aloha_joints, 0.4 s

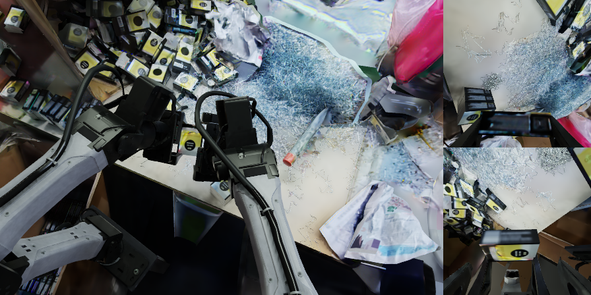R joints 46 108 94 -42 -20 109, 296 163 183, 11 64 -76, -80 -40 -45, 92. L joints 0 66 55 -49 5 -113, 288 218 163, 50 -7 -86, 81 39 44, 67. Camera 89 -42 800, 34 24 -91, 58 -81 0
[0.002, 1.158, 0.961, -0.852, 0.080, -1.964, 0.73, 0.800, 1.883, 1.647, -0.729, -0.354, 1.895, 1.00]

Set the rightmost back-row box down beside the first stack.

[0.002, 1.158, 0.961, -0.852, 0.080, -1.964, 0.69, 0.823, 1.936, 1.659, -0.669, -0.318, 1.915, 1.00]
